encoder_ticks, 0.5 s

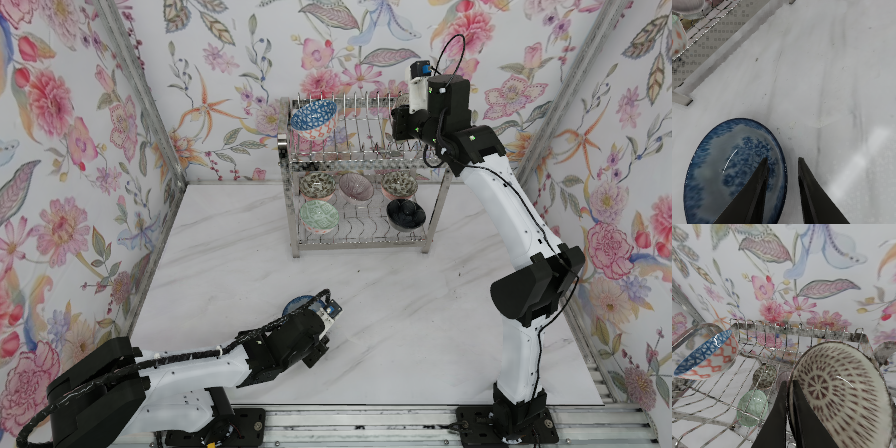R joints 23 115 134 -36 0 8, 535 -84 420, 88 35 -30, 33 -94 -12, 7. L joints -57 65 20 -1 -16 -1, 192 88 58, 59 -41 -70, -71 -68 -20, 32. Camera -168 60 870, 65 -1 -76, -1 -100 0
2305,3358,3568,1642,2052,2137,7,1395,2789,2274,2032,1868,2041,32

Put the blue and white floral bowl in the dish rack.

2306,3360,3569,1644,2059,2133,32,1397,2793,2278,2027,1870,2043,0
